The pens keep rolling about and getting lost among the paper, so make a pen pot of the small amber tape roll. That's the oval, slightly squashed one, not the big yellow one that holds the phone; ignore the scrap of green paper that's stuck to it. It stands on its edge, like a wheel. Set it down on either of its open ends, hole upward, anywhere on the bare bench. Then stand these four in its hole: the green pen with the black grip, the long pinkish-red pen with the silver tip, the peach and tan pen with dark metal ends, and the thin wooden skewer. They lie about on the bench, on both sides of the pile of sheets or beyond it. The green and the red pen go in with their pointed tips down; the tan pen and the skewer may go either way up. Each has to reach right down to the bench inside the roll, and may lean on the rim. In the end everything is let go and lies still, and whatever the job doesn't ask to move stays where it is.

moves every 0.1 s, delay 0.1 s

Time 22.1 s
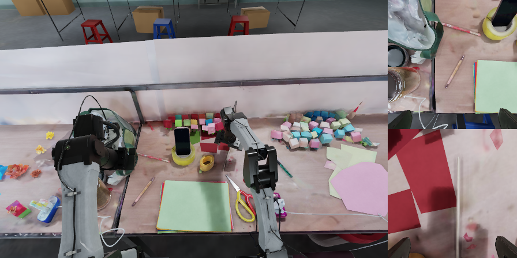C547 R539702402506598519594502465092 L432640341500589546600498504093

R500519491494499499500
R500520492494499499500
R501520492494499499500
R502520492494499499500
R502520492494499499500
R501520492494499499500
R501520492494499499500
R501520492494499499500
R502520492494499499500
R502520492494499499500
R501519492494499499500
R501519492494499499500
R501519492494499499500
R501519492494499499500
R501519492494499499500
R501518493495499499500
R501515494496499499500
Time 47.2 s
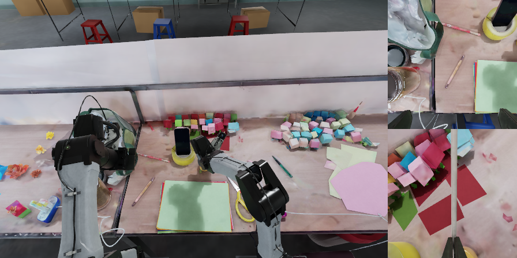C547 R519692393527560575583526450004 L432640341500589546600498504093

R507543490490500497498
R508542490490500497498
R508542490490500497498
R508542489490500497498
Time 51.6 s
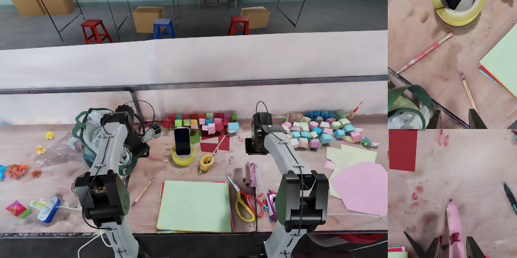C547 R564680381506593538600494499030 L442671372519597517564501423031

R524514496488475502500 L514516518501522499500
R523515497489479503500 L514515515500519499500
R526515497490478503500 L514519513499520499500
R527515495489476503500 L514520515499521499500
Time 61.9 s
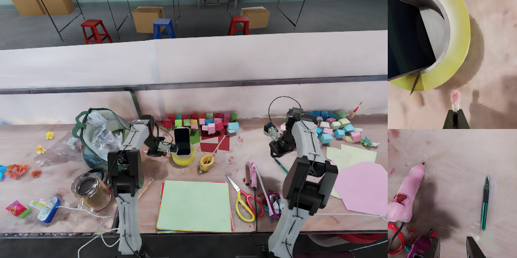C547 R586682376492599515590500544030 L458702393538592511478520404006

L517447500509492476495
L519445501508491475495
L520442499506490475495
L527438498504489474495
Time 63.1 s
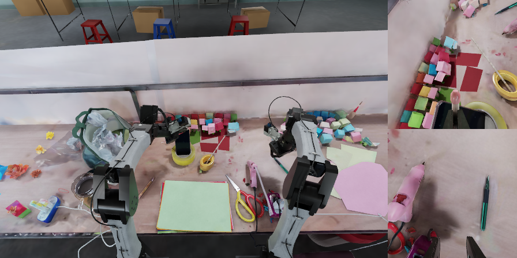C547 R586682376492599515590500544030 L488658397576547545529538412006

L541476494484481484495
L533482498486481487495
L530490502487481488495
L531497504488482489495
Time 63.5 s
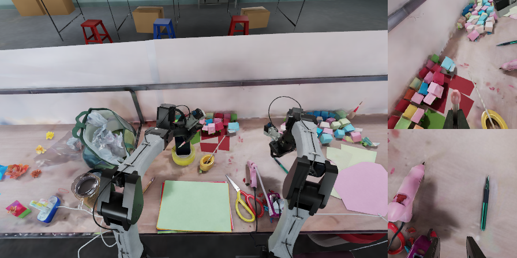C547 R586682376492599515590500544030 L505653396577540550544523413006

L531504505488482489495
L532514506489482490495
L531525508488482491495
L529532508488483492495
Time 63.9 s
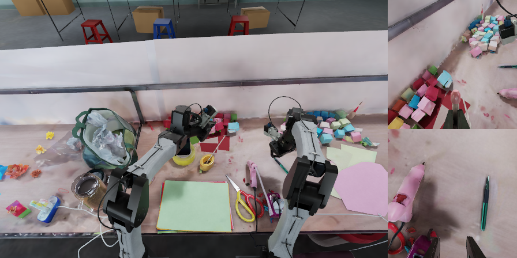C547 R586682376492599515590500544030 L518651396576532557556513418006

L516526508490485495495
L510524507492486496495
L506520508495488496495
L506521507495489497495
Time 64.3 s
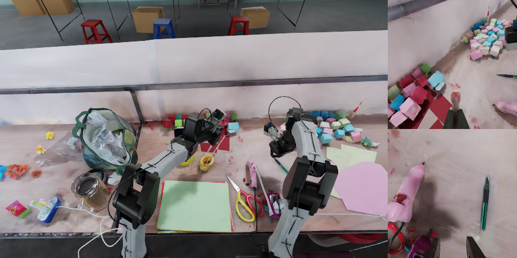C547 R586682376492599515590500544030 L527657397573531561563504423006

L504522504494491498495
L502519504495492499495
L496502506499493499495
L492488507502494498495
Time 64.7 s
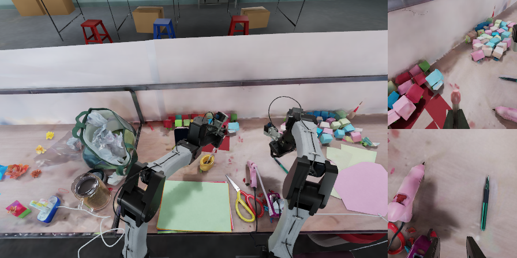C547 R586682376492599515590500544030 L529662398571532563567501425006

L492488506502495498495
L493489505502495499495
L495489503501496499495
L495490503501496499495
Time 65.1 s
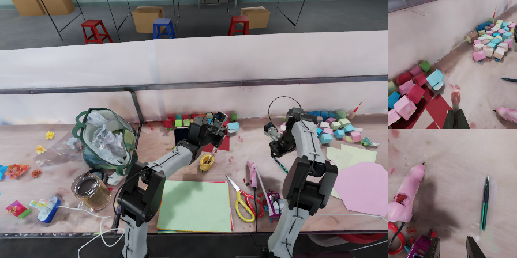C547 R586682376492599515590500544030 L529662398570531564567501426006

L495489503501496499495
L495489503501496499495
L495489503501496499495
L495489503501496499495
L495489503501496499495
L495489503502496498495
L496488502502497498495
L498489501
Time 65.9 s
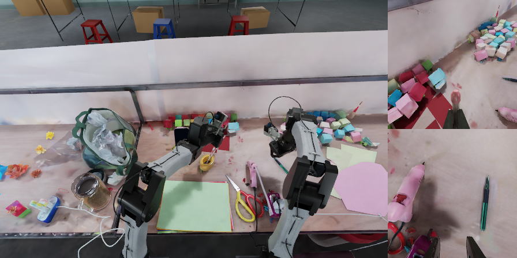C547 R586682376492599515590500544030 L528662399568532566569501428006

L498489500
L498489500
L498489500
L499489500
L499489500
L499489500
L499489499
L499489499
L499490499
L499490499
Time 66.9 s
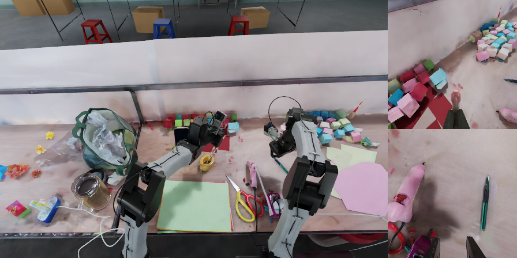C547 R586682376492599515590500544030 L528662399568531566570500428006

L499491499
L499491499
L499492499
L498494499
L498499498
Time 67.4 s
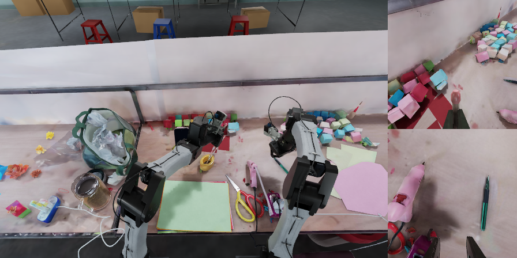C547 R586682376492599515590500544030 L528661399568531567570501428006

L497504497
L496509496
L495513496
L495512496
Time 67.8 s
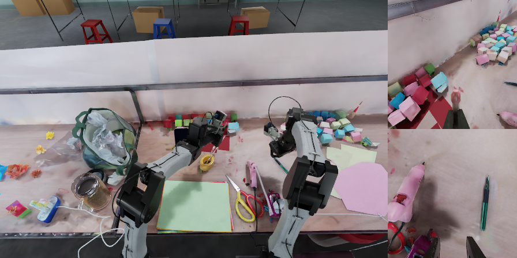C547 R586682376492599515590500544030 L528660399568528567570501428006

L494512496
L493512496
L493511497
L494512498
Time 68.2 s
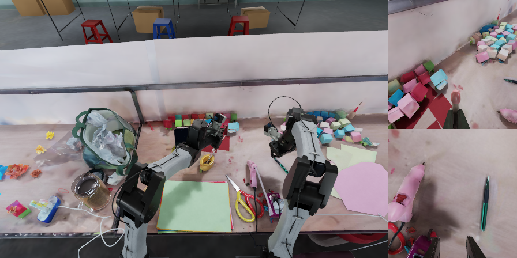C547 R586682376492599515590500544030 L527663398568529567570501428006

L495512499
L496513499498500502495
L497516499497500503495
L498518499496500503495
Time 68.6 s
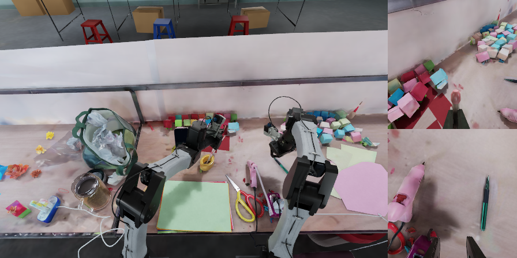C547 R586682376492599515590500544030 L527664398568528567570501428006

L498519499496500503495
L499521500496500504495
L500523500496500504495
L501523500496500505495
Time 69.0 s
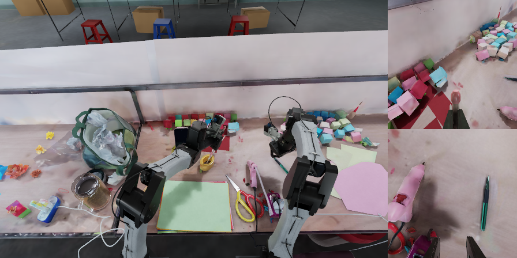C547 R586682376492599515590500544030 L527665397568530567570501428006

L502525500496500505495
L503526501496500505495
L503526502496500505495
L503528502496501506495
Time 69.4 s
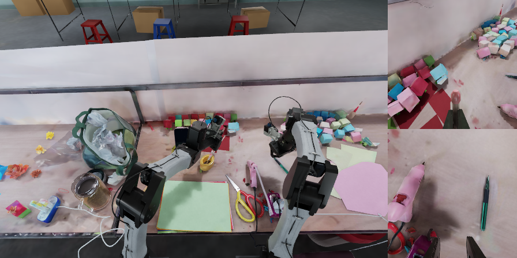C547 R586682376492599515590500544030 L526666397567532567571501429006

L505529502496501506495
L506528502496501506495
L506526502497501506495
L507524502498502505495
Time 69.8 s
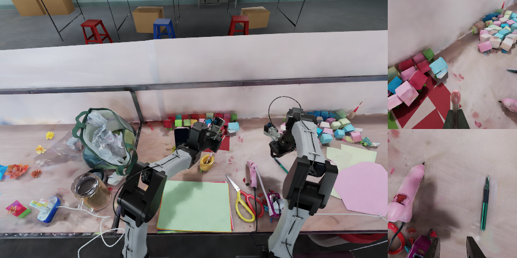C547 R586682376492599515590500544030 L526670397566536566571500430006

L508522502498502505495
L508524502498502506495
L509524502498502506495
L508524502498502506495
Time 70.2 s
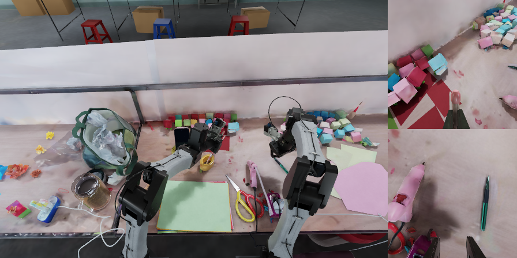C547 R586682376492599515590500544030 L526672397565539566571501429006

L508524502497501506495
L507524502497501506495
L508523502498501505495
L508524502498502505495
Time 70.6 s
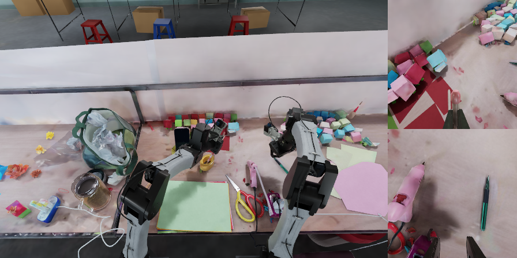C547 R586682376492599515590500544030 L527675397564542565571501430006

L508526502497502506495
L507525502497502506495
L508524502498502505495
L508525502498502505495
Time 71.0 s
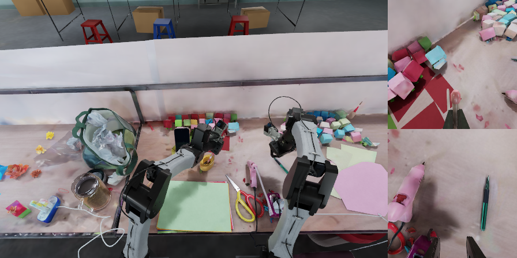C547 R586682376492599515590500544030 L528677398563544564571502430006

L508526502497502505495
L506525501498502505495
L505525500498502504495
L505525499498502504495
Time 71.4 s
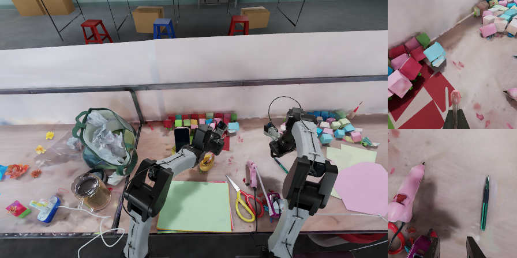C547 R586682376492599515590500544030 L528680398562546564571502429006

L505527499497502504495
L505529499497502504495
L505530499497502504495
L505530499497502504495
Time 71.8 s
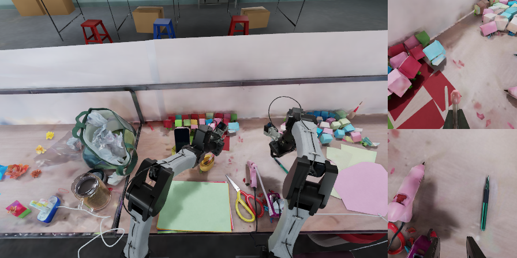C547 R586682376492599515590500544030 L528681398562546563571502429006

L504533499496502505495
L504535498496502505495
L504538498495502505495
L504541498495502506495
L500500500500500500495
L500500500
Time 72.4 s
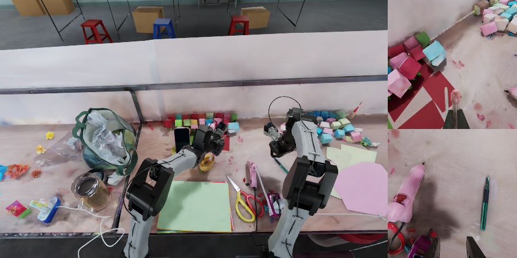C547 R586682376492599515590500544030 L529681398562546564571502429006

L500502500
L501502499
L501502499500500501525
L501502499500500501525
L500502500500500500518
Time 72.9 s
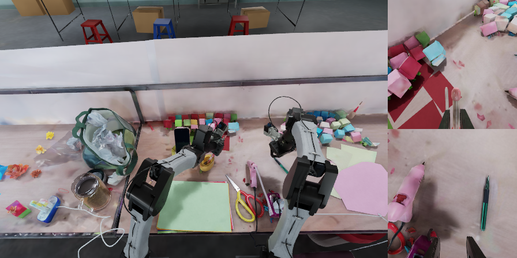C547 R586682376492599515590500544030 L528681398562546564571502430021

L501502499
L501502499
L501503499
L491498491
L482492484
L472490476499500501500
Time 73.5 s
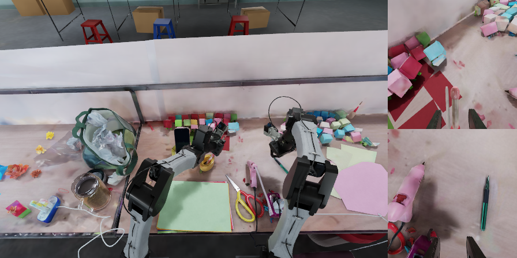C547 R586682376492599515590500544030 L528681397562546564571502430030

L466487476498500502500
L463492476496500504500
L462503478493500506500
L461512479490500508500
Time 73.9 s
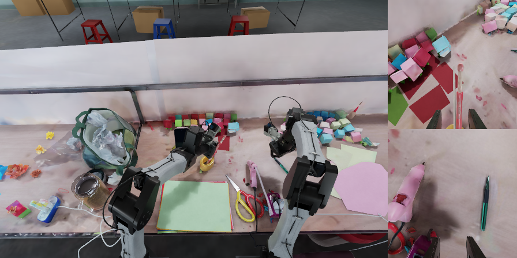C547 R586682376492599515590500544030 L517674390559549565573502432030

L463517482489500509500
L462519485489500509500
L462519485489500509500
L465518486490500509500
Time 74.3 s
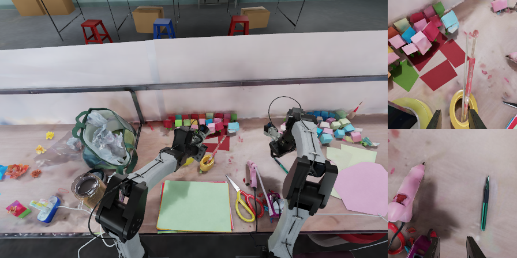C547 R586682376492599515590500544030 L504677385551562560576500435030

L464517486490499509500
L463517485489499509500
L462515487490499509500
L461513488491499509500
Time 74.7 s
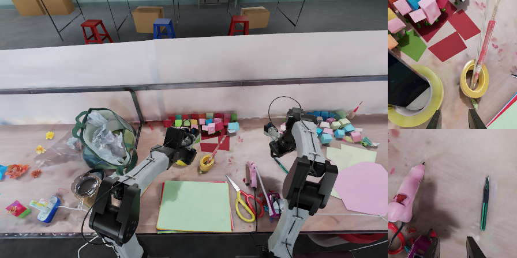C547 R586682376492599515590500544030 L491682380542574552579498439030

L461512488491499509500
L461510489491498509500
L462512491491498510500
L462513493491499510500
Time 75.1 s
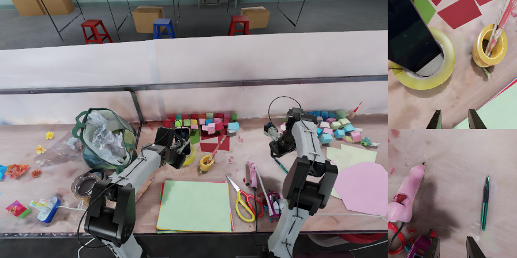C547 R586682376492599515590500544030 L478687374532585542582497443030

L466512496493500509500
L465515496491500509500
L464520493489499509500
L466522494489499509500
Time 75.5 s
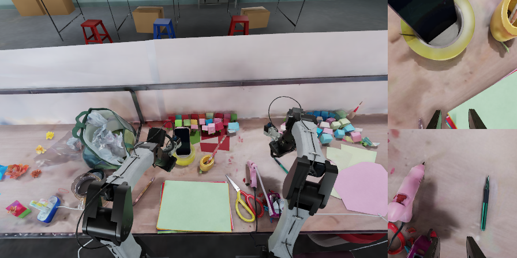C547 R586682376492599515590500544030 L466690370523591534585498447030

L464523492487499509500
L462522491486499509500
L461519492487499509500
L462522490488499509500
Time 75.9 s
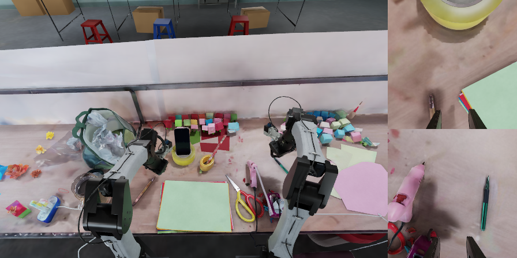C547 R586682376492599515590500544030 L454694365514597521587498451030

L464525488487500509500
L467526486487500508500
L476522490489501506500
L483523492492502504500
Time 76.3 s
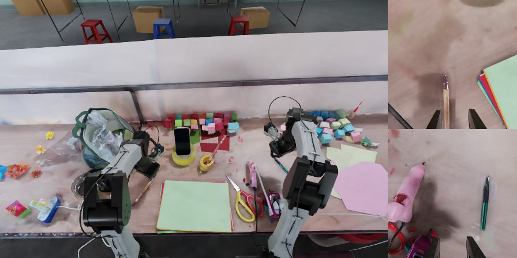C547 R586682376492599515590500544030 L443699361506599511589500454030

L489525493493502503500
L491528492493502502500
L493527489493502501500
L495527487492502501500
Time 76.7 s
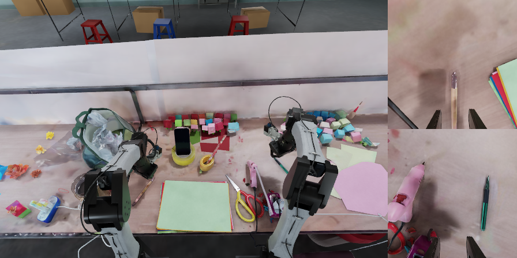C547 R586682376492599515590500544030 L441702361504599510589501454030

L496526487493502501500
L500518492495502500500
L502510494496502499500
L502508495496501499500
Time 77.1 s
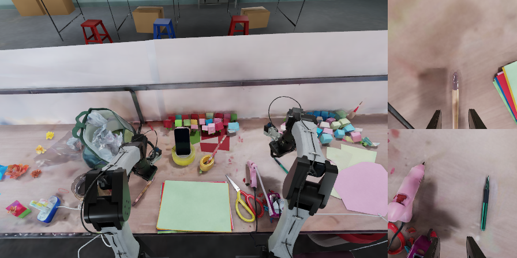C547 R586682376492599515590500544030 L440704361503600509589502454030

L502508495496501500500
L502508495496501500500
L501508495496502500500
L501508495496501500500
L501508495496501499500
L501508495496501499500
L501508495496502499500
L502508495496502500500
L502508495496501500500
L501508495496501500500
L501508495496501500500
L501508495496501500500
L501508495496501500500
L501508495496501499500
L501508495496501499500
L501508495496501499500
L502508495496502500500
L502508495496502500500
L501508496497501500500
L500508496497501500500
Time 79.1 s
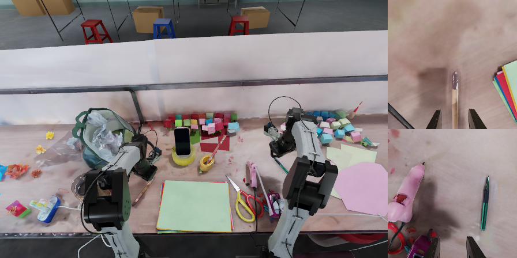C547 R586682376492599515590500544030 L440704360503600509589502454030

L500508496497501500500
L501508496497501500500
L501508496497501500500
L501508496496501500500
L500511495496501500500
L500514495496501500500
L500515495496501499500
L500518493496501499500
L501521492495501499500
L500522489494501500500
L500523489494501500500
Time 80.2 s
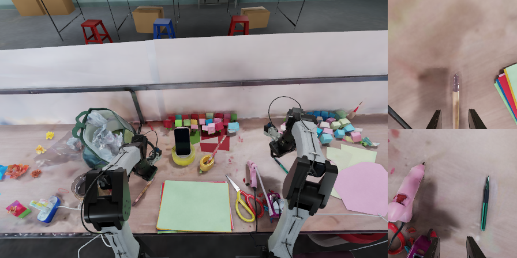C547 R586682376492599515590500544030 L440705361503599510589502454030

L500523489494501500500
L500522489494501499500
L500522489493501499500
L499522489493501499500
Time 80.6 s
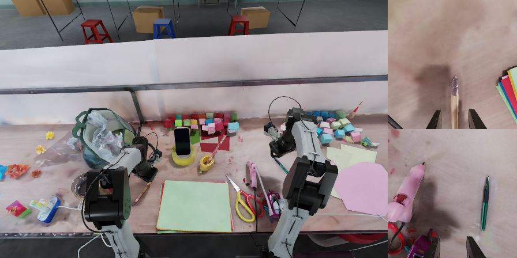C547 R586682376492599515590500544030 L440707360503600509589501454030

L499522489494501499500
L499522489494501499500
L499522489494501499500
L499522490495501499500
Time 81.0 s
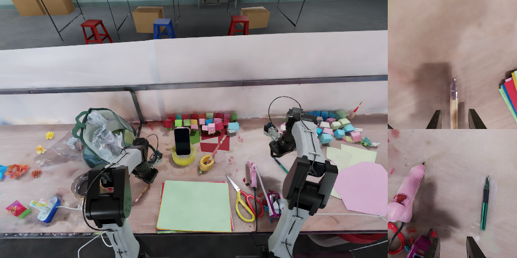C547 R586682376492599515590500544030 L440710360503600508589501454030

L499522489495501499500
L499522489494501499500
L499522489494501499500
L499523489494501499500
